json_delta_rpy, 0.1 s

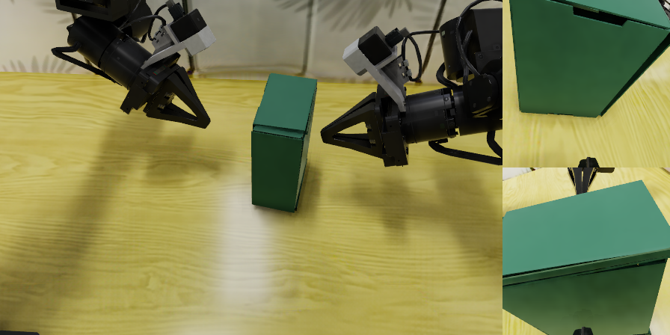R 274 -101 112, 12 91 -41, 95 -22 -22, 0. L 306 70 100, -34 -81 -47, -93 22 28, 0. Camera -148 -21 514, 67 3 -75, 5 -100 0

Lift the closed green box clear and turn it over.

{"right": {"rotation": {"roll": -0.2, "pitch": 0.0, "yaw": -0.1}}, "left": {"position": {"x": 0.0, "y": 0.4, "z": -0.1}}}
